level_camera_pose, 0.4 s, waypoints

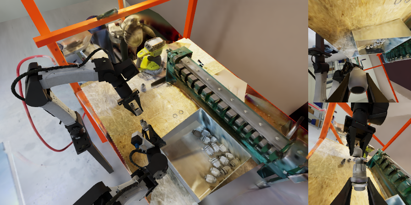R -24 670 316, -26 1 97, 80 -56 22, 30. L -65 657 394, 52 68 -52, 83 -25 50, 32. Camera 875, 1 83 56, 100 -1 0
R494668329474501597580444522030 L484664349552568448583475550032

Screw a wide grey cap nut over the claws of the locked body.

R494668329474501597579443522000 L484658342557556440581471550000
